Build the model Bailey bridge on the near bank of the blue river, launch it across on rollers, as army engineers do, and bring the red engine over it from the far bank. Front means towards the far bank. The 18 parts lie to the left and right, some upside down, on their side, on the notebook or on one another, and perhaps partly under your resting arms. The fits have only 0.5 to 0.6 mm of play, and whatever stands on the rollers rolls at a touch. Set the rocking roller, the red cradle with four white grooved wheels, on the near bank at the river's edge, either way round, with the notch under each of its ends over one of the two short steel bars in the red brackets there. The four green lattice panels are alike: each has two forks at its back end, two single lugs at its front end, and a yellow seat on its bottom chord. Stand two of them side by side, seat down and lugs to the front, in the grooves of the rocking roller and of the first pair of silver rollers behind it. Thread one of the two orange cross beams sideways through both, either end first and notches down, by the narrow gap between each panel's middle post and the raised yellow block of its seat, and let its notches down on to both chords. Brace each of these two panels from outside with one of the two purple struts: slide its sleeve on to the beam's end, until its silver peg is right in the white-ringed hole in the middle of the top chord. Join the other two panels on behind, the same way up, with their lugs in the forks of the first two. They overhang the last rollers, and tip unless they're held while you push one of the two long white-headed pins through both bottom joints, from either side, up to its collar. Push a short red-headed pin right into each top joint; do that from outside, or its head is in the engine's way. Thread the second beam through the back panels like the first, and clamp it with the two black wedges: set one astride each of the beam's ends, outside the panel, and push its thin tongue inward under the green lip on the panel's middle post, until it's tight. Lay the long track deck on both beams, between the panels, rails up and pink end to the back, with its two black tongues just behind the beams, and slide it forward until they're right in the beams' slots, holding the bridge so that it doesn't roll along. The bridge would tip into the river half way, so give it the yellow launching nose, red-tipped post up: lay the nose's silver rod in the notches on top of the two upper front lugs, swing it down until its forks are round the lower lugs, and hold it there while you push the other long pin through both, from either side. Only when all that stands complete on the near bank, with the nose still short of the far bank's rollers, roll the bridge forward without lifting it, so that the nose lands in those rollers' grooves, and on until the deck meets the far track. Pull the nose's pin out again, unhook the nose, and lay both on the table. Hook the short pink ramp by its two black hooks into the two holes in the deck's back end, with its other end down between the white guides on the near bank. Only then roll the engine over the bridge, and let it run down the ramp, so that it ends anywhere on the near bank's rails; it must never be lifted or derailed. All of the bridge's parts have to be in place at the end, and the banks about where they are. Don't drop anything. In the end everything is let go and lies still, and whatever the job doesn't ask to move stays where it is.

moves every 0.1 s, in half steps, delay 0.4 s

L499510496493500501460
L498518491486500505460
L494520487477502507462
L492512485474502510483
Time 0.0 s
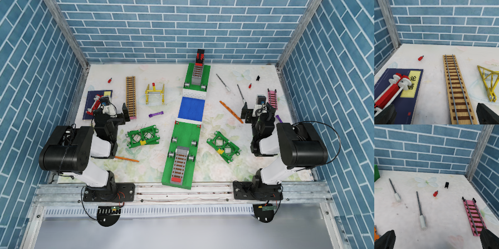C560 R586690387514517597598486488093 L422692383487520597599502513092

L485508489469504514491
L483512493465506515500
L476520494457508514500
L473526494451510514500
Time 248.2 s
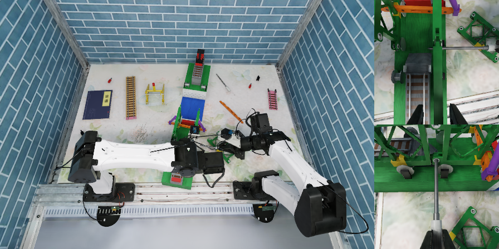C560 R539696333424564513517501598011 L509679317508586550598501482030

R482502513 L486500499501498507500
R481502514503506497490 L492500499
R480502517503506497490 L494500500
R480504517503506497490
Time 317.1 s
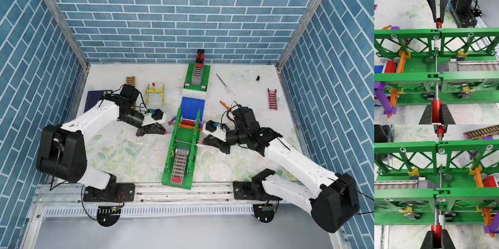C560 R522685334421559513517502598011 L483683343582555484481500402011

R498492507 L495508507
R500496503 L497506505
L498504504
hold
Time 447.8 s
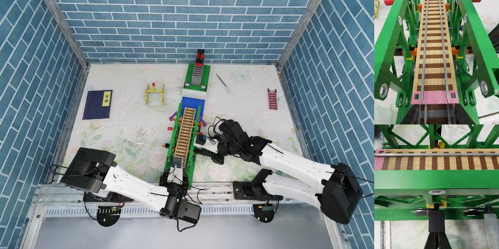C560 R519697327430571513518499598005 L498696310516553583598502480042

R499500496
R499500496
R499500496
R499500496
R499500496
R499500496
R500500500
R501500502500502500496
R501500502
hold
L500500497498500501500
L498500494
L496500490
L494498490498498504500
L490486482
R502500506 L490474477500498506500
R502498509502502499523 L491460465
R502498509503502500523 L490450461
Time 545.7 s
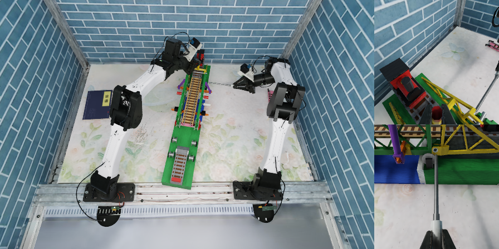C560 R564697418416552513515500599012 L521677436574543552558499419012

L505440509533500489490
L503436503536500490490
L502432499540502491490
L502428496539502493490
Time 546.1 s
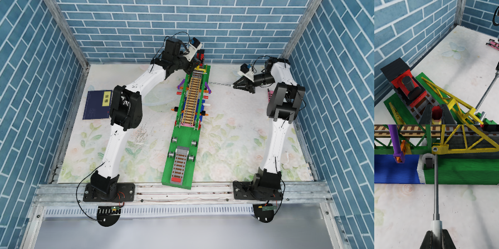C560 R564697418416552513515500599012 L521677437574542553558500419012

L503422495537502494490
L502412493530500495490
L502402493526500496490
L499386493524500495490
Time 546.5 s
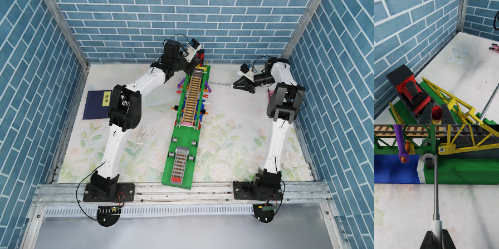C560 R564697418416552513515500599012 L521676437575535556558506419012

L499368493526500493490
L500360494526500490490
L500354494528500489490
L501368492526502490490
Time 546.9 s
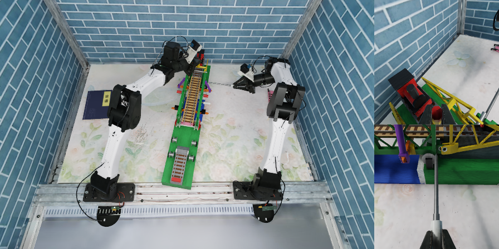C560 R564697418416552513515500599012 L521675437575532558558511419012

L499388490523502490490
L499402490520502493490
L499408490519502491490
L499408490519502491490
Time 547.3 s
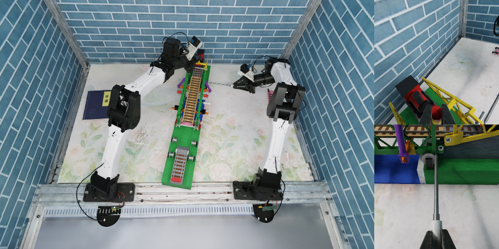C560 R564697418416552513515500599012 L521669438574531559558513420012

L501404492521502490490
L501410492519502491490
L502428493518502493490
L503458497512502495490
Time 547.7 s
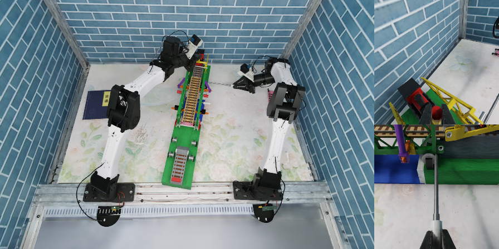C560 R564697418416552513515500599012 L521668438575530559558514420012

L504492499
L506516500
L506524500
L504524502
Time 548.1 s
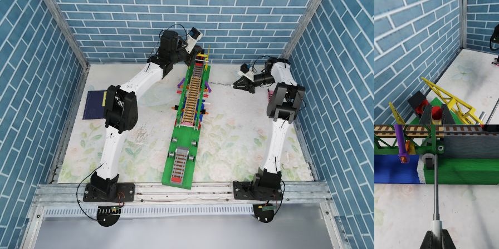C560 R564697418416552513515500599012 L520655437576523561559519421012

L503522500
L501522502
L501522502
L501522502
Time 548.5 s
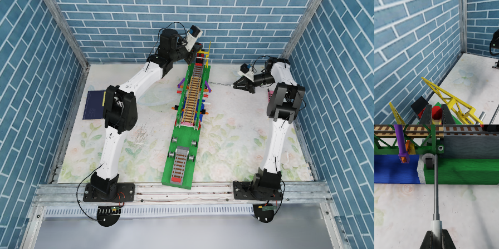C560 R564697418416552513515500599012 L521653437576520562559520421012

L500522503
L500522503
R506496498500502500490 L492518499494500502490
R510492496500504497490 L485514498493500504490
R525492486502508496490 L467500484490500506490
R540488476506512492490 L451478471490500506490
R547490475509514492490 L432456459488500508490
R546484483516512491490 L414418456493500504490
R536486495518510493490 L405410461494498505490
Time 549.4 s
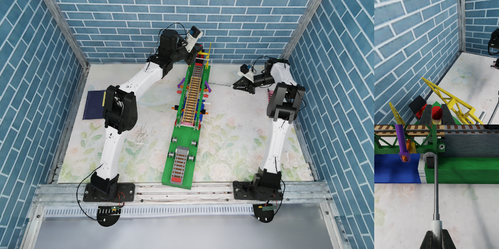C560 R564699417416552512515501599012 L521655436577522560557519420012

R523498499513508494490 L388412473497496505490
R515506502512506495490 L378428476495496507490
R514504504512504495490 L376444473492496509490
R512498508512504495490 L364462478491496514490
